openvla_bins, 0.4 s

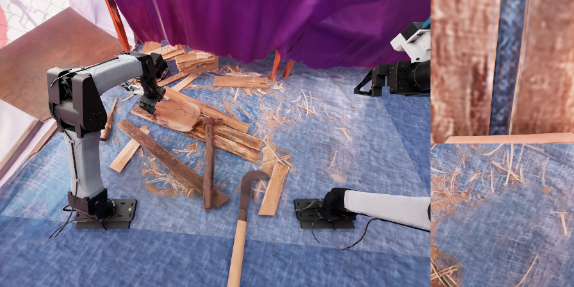R 427 -142 414, -1 -4 100, 100 0 1, 95. L -283 -177 737, -21 35 91, 30 -87 40, 78. Camera 616, 0 -44 -90

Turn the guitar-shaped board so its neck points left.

128 128 128 128 128 128 255 125 142 138 118 118 115 100
